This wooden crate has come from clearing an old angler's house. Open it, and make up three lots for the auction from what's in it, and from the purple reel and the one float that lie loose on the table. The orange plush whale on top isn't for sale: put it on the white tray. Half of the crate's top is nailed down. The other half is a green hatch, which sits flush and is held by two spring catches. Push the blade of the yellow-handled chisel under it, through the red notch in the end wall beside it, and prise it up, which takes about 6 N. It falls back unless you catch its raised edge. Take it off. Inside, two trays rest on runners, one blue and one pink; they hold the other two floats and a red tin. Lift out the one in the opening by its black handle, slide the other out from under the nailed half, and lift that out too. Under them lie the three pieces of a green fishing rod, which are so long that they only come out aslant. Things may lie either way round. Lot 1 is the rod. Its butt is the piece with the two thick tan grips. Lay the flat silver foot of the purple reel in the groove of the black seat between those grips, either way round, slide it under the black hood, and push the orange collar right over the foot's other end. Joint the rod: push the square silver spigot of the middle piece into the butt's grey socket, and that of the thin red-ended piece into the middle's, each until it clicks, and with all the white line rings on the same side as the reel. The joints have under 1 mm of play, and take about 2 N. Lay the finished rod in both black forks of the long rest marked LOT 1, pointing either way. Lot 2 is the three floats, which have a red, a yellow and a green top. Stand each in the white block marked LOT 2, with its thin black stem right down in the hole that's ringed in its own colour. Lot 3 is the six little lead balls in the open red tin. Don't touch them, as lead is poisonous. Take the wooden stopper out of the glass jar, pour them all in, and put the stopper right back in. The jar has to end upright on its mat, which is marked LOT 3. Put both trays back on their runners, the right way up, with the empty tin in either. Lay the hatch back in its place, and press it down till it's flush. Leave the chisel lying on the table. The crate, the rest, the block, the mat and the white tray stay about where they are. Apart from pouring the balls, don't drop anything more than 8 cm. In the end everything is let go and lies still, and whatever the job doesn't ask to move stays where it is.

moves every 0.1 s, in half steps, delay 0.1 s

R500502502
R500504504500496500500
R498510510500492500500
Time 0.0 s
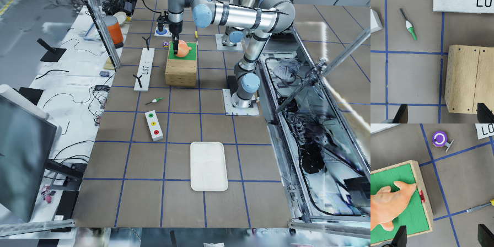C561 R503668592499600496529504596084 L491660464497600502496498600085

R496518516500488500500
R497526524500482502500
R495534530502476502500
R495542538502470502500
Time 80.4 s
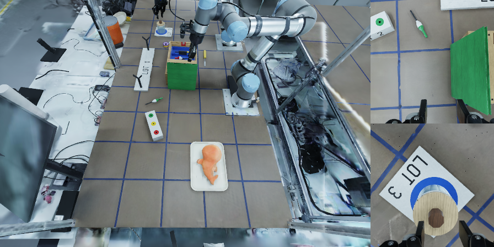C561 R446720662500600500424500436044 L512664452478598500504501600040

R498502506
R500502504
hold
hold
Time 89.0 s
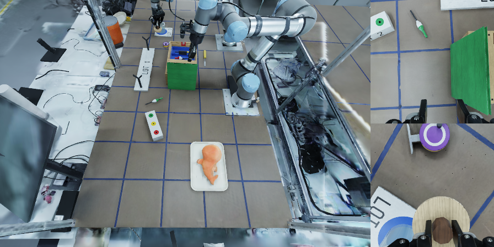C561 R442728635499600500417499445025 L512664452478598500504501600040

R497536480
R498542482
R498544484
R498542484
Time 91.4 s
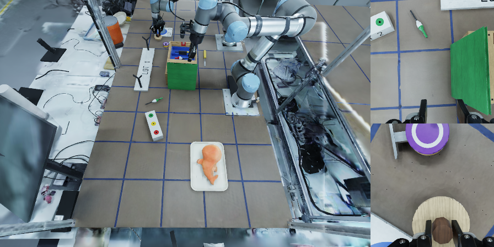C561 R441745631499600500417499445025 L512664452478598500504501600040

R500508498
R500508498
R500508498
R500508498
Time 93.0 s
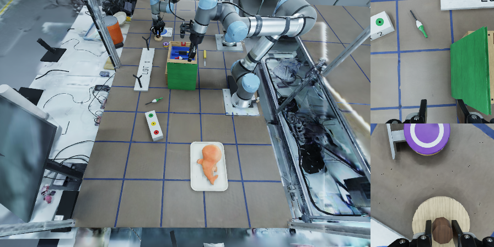C561 R441748630499600500417499445025 L512664452478598500504501600040

R500500500500500500521
R500500500500500500518
hold
hold
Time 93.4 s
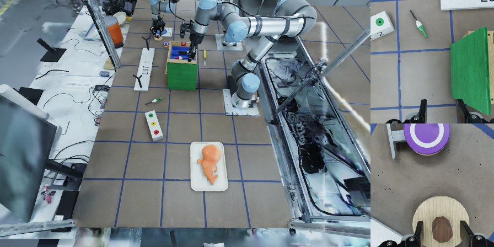C561 R441748630499600500417499445046 L512664452478598500504501600040

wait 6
R500468500
R500434500
R500392500
R496358500
R498340500
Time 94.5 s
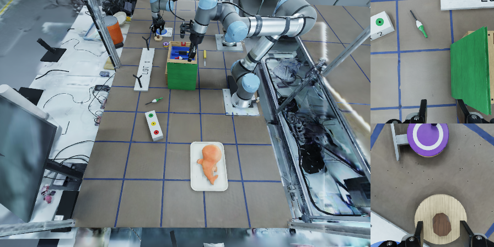C561 R442742630500600500417500445046 L512664452478598500504501600040

R498328500
R498332500
R500338500
R500378500
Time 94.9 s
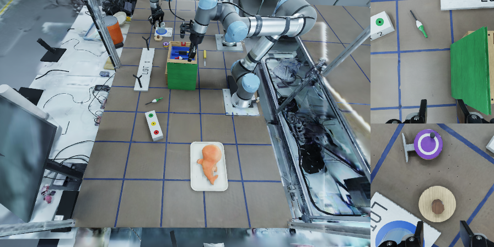C561 R441723630500600500417500445046 L512664452478598500504501600040

R500416500
R500450500
R500472500
R500486500
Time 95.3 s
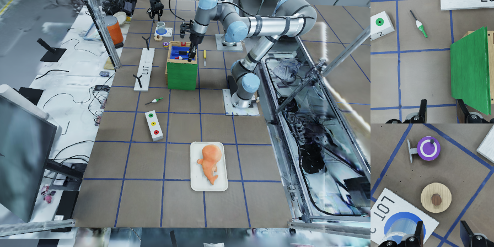C561 R441711630500600500417500445046 L512664452478598500504501600040

hold
hold
R500508500
R500508500
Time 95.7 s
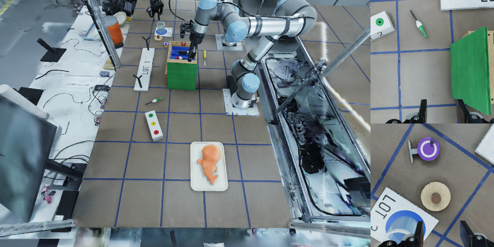C561 R441709630499600500417499445046 L512664452478598500504501600040

R500508500
R500508500
R500506500
R500506500
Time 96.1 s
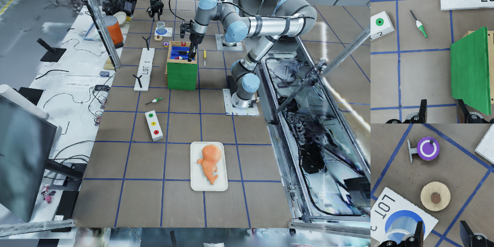C561 R441709630499600500417499445046 L512664452478598500504501600040

R500504500
hold
hold
hold
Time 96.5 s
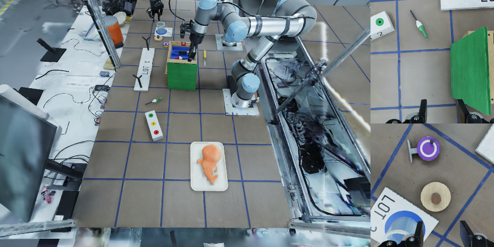C561 R441710630499600500417499445046 L512664452478598500504501600040

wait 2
L494502508
L475512535502500496500
L446526577504500492500
L415544632506500488500
L395570695508500484500
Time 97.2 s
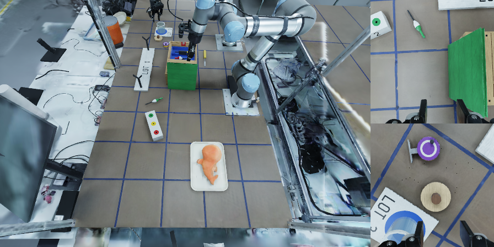C561 R441710630500600500417500445046 L509666456480598501504500600040

L387600757508500482500
L414586718506500486500
L429612762502500484500
L455586697500500488500
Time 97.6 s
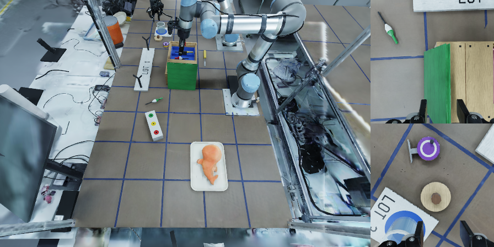C561 R441710630500600500417499445046 L497675480487599504504496600040

L471614747500500486500
L485588688498500490500
L502618738498500488500
L509592682498500492500
